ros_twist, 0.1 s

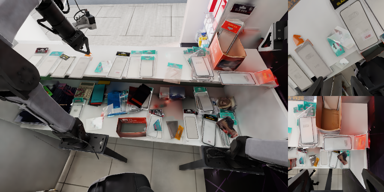R 273 -354 226, 49 -2 -87, 0 -100 2, 92. L 342 331 146, 22 -8 -97, -57 -82 -6, 48. Camera -83 -8 474, 52 11 -84, 12 -99 -6

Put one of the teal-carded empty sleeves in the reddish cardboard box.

right_twist: {linear: {x: 0.000, y: 0.000, z: 0.000}, angular: {x: 0.00, y: 0.00, z: 0.00}}
right_gripper: {position: 0.092}
left_twist: {linear: {x: 0.061, y: -0.024, z: -0.082}, angular: {x: 0.15, y: 0.18, z: -0.64}}
left_gripper: {position: 0.048}
